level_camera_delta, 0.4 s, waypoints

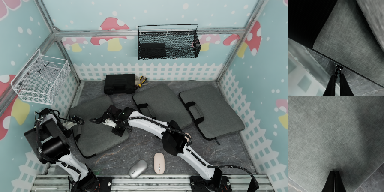R -161 841 402, -32 94 10, 32 0 95, 0. L -477 868 382, -6 99 11, 82 11 -57, 8. Camera 886, 0 78 63, 100 0 0

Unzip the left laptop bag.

R513527497496501492500 L482502548516501504492
